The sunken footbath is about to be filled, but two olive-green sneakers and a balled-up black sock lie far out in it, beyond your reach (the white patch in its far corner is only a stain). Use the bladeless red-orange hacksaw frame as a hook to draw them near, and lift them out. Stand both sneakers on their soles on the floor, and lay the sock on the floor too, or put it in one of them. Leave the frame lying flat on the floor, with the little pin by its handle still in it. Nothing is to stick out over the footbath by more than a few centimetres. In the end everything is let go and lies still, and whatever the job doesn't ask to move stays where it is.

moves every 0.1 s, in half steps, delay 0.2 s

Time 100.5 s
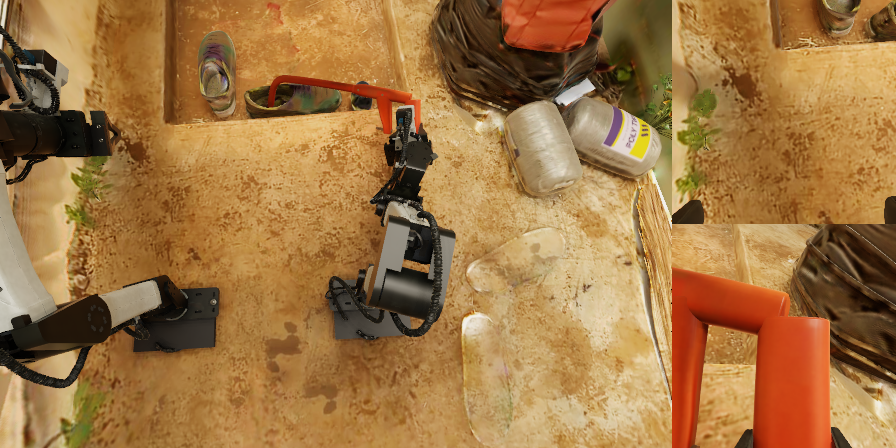C575 R548678355523529593592463489036 L396635322498587549600500504094

R520386514547514520490
R520382524547514520490
R519380533547514520490
R520378540547514520490
R523380536547516520490
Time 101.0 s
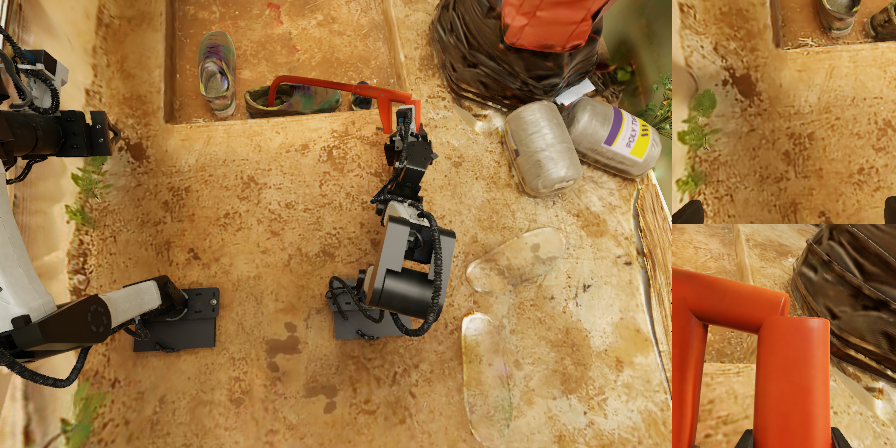C575 R547676357521529593593463491036 L396635322498587549600500504094

R530388533543520522490
R539396528541526523490
R542398525541528523490
R542396520542528525490
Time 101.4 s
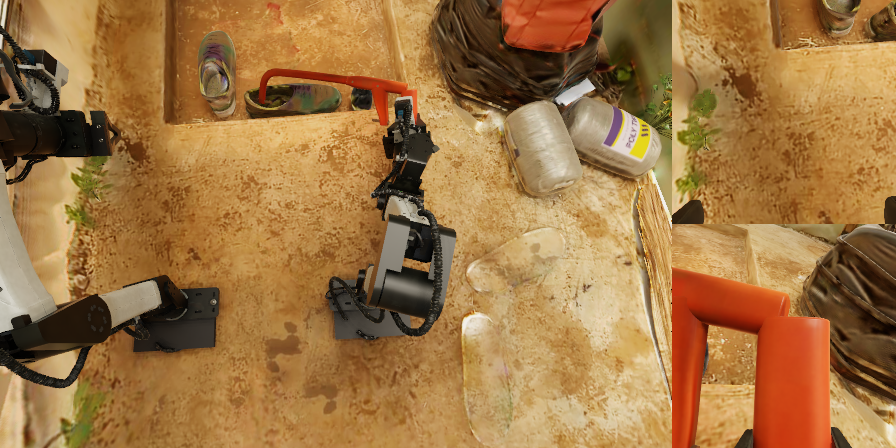C575 R545673360517527595594465493036 L396635322498587549600500504094

R543394517542528526490
R545390517543528528490
R545388517544528526490
R543388516544528526490
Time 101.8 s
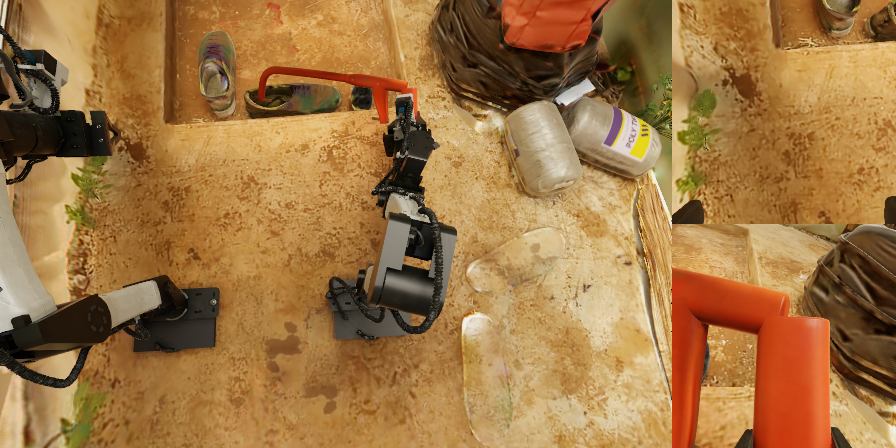C575 R545674360516528595594466494036 L396635322498587549600500504094

R543386516546528525490
R543386516546528525490
R543386516546528525490
R543386516546528525490
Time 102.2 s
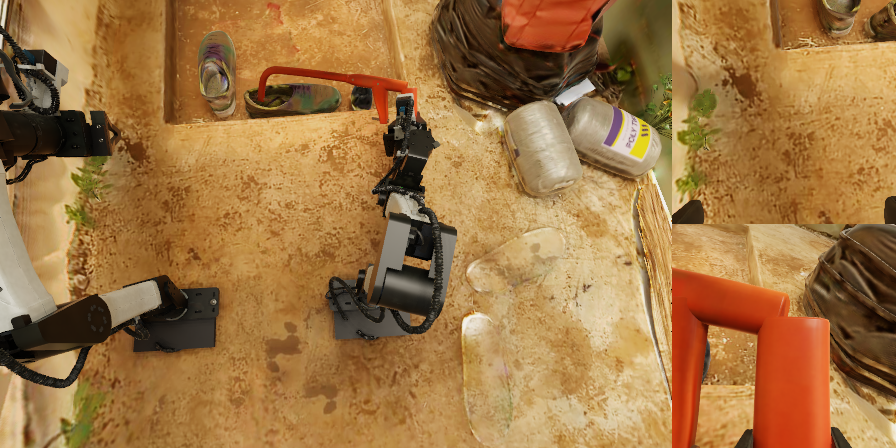C575 R546674360517529594594467493036 L396635322498587549600500504094

R543386516546528525490
R543384516548528524490
R543384516547528522490
R542388514545528523490
R541394512545528521490
R540396510545526521490
R540396510545526521490
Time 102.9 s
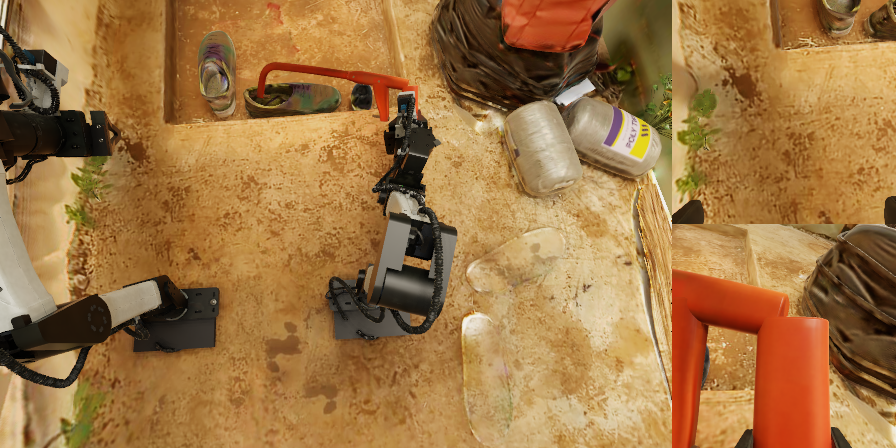C575 R546673361517528595594468493036 L396635322498587549600500504094

R540396510545526521490
R542380509547528527490
R544362509549528532490
R543362507549528532490
R545352500548526535490
R543352490546522536490
R549384461526516535490
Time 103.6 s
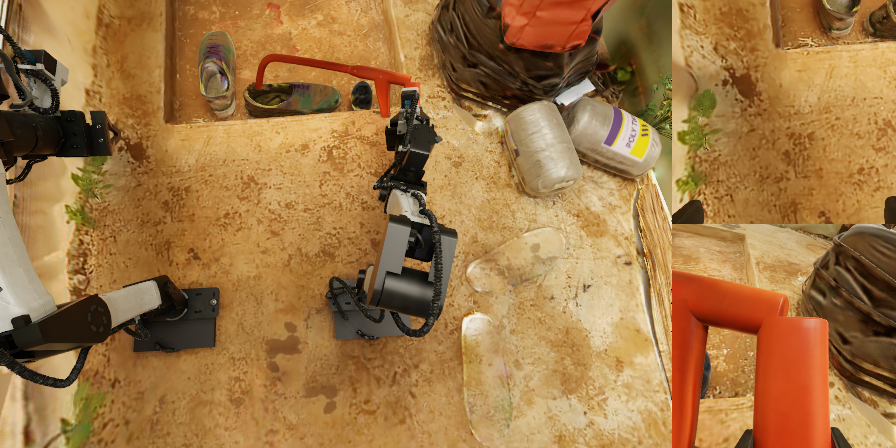C575 R546667362516525596596475490036 L396635322498587549600500504094

R553414437511508534490
R550448420496502534490
R541472418487498533490
R525478443489498528490
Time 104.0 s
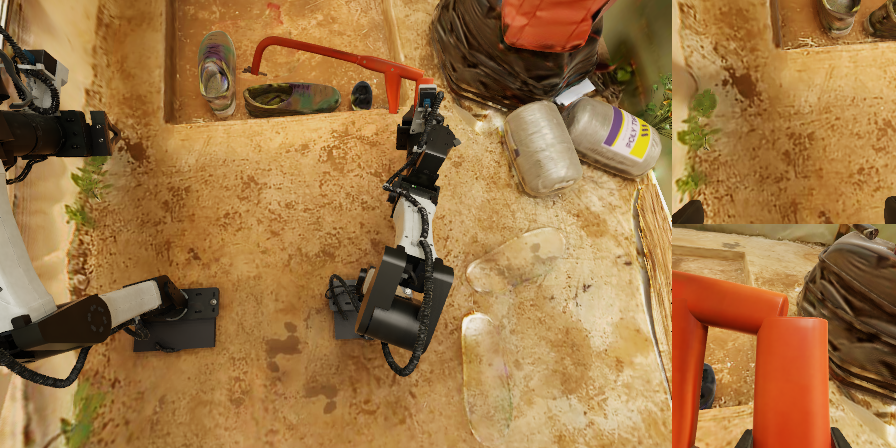C575 R552661352512530595599486492036 L396635322498587549600500504094

R515490445485494523490
R515496440483492522490
R514488447489494517490
R516494442487496516490
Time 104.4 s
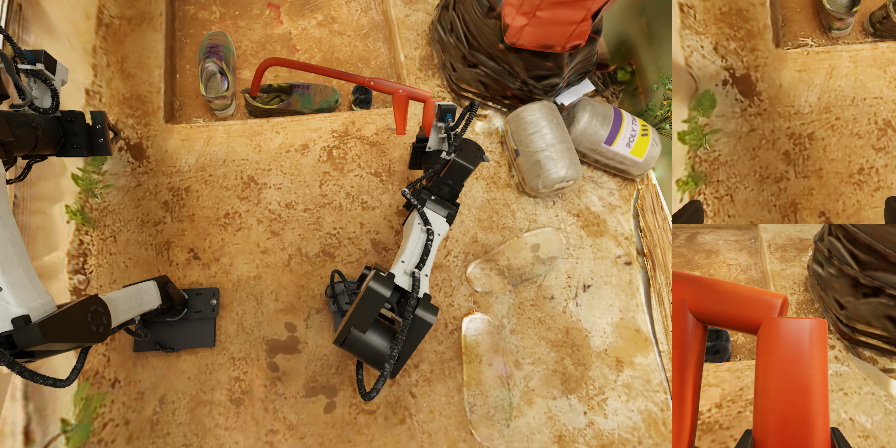C575 R553666344501543590600495501036 L396635322498587549600500504094

R508504439482492515490
R505502447484492515490
R503514441480492514490
R497528437474490516490
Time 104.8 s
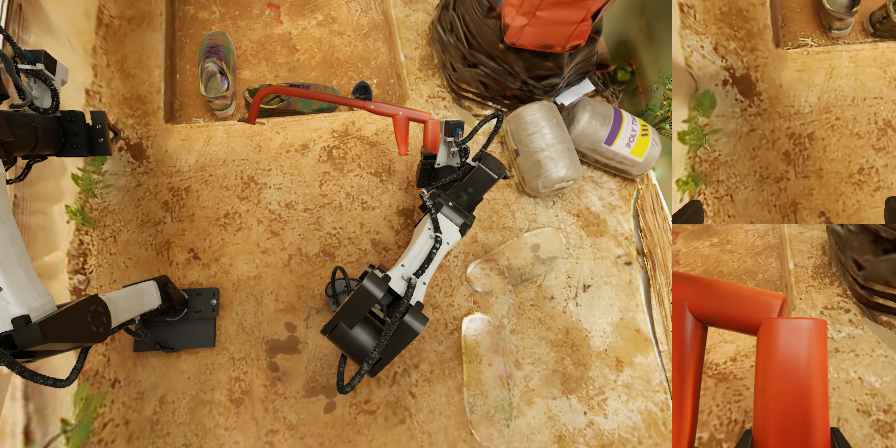C575 R556670334492553585600500509036 L396635322498587549600500504094

R495534438475490518490
R492548435470492522490
R486558430468490523490
R483554434469492525490
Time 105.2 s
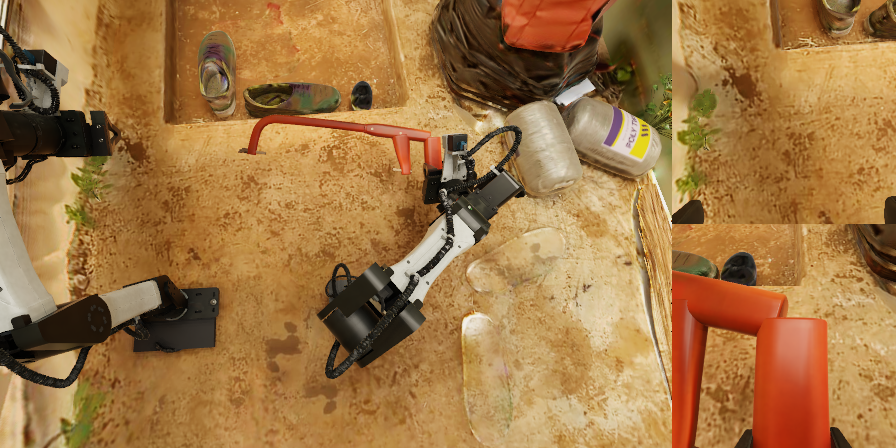C575 R557674326486561578599502516036 L396635322498587549600500504094

R480562439470494522490
R477570442469496521490
R479554457473500519490
R480570460471506518490
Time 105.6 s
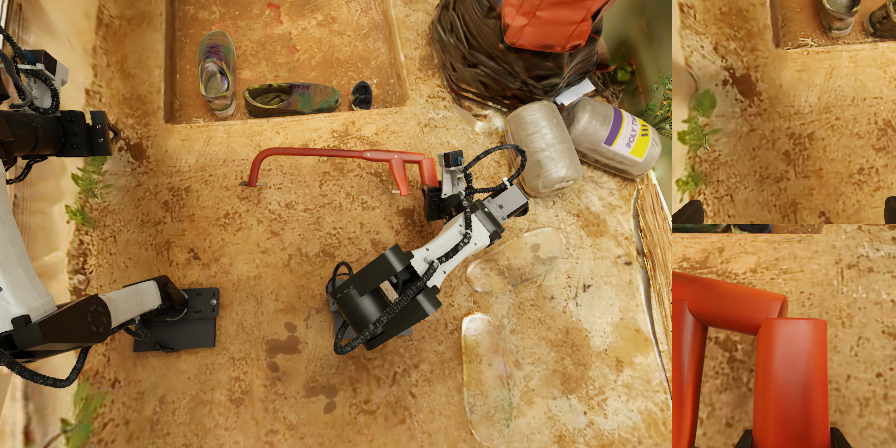C575 R557684319478569569597505525036 L396635322498587549600500504094

R481584462468510517490
R480578465471512518490
R487578471473514513490
R492568480477514507490
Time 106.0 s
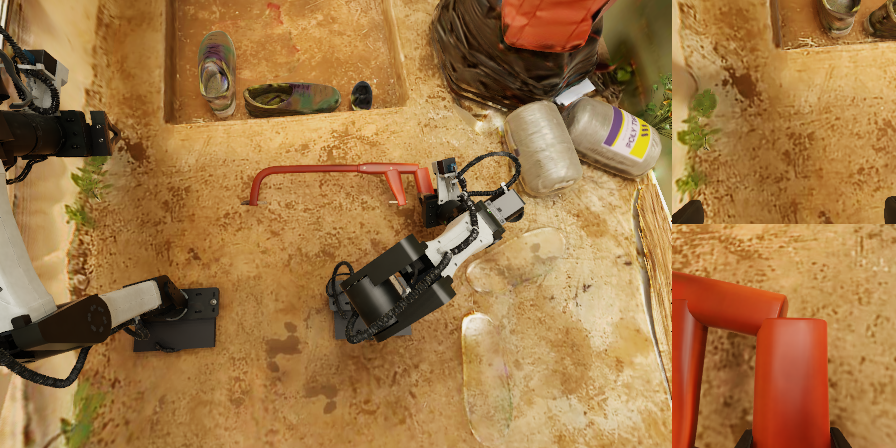C575 R555692316476574563596509527036 L396635322498587549600500504094

R491568482477514507490
R490558480478516511490
R493552481478518511490
R493548481479520512490
